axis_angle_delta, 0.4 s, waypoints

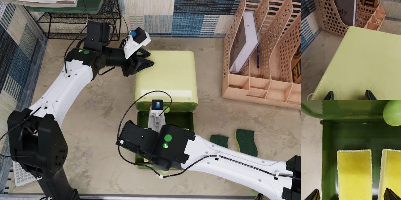R 207 41 183, 45 8 -89, 1 -100 -9, 78. L 454 61 239, 26 -86 -43, -96 -29 2, 35. Camera 10 40 858, 43 2 -90, 2 -100 -1

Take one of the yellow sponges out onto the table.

right position: 0.1 0.1 -7.8; rotation: -0.70 0.56 0.44 0.6
left position: -0.3 0.6 -2.9; rotation: 0.48 0.83 0.28 6.1; gripper: 3.6
